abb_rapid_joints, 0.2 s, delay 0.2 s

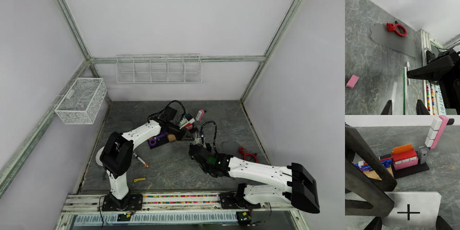R joints 62 71 42 -18 43 38, 252 -89 167, 84 10 -54, 10 -99 -3, 61. L joints -35 106 80 -26 55 10, 282 -60 192, -18 -87 -45, -83 -11 54, 29. Camera -114 58 871, 64 -2 -77, -2 -100 1
T_ROB_R: MoveAbsJ [62.0,71.0,42.5,-18.5,43.5,38.5], vmax, fine, tool0;
T_ROB_R: g_MoveTo 61.4;
T_ROB_L: MoveAbsJ [-35.1,105.7,79.7,-26.2,54.6,10.0], vmax, fine, tool0;
T_ROB_L: g_MoveTo 28.6;

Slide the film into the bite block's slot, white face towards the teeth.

T_ROB_R: g_MoveTo 49.8;
T_ROB_L: MoveAbsJ [-35.1,105.5,80.0,-26.5,54.8,10.1], vmax, fine, tool0;
T_ROB_L: g_MoveTo 23.9;
